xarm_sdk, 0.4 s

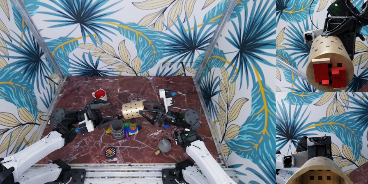R 196 -90 384, 21 96 20, 83 -7 -56, 65. L 189 42 371, 2 -97 25, -51 -23 -83, 78. Camera -109 -65 883, 62 -1 -78, 0 -100 1
right.set_servo_cartesian([195.9, -90.3, 384.4, -70.0, -53.6, -28.8])
right.set_gripper_position(587)
left.set_servo_cartesian([188.8, 41.7, 370.8, -73.2, -29.8, 172.8])
left.set_gripper_position(698)

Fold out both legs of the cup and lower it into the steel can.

right.set_gripper_position(463)
left.set_servo_cartesian([198.4, 44.6, 354.5, -74.1, -34.2, 175.9])
left.set_gripper_position(705)
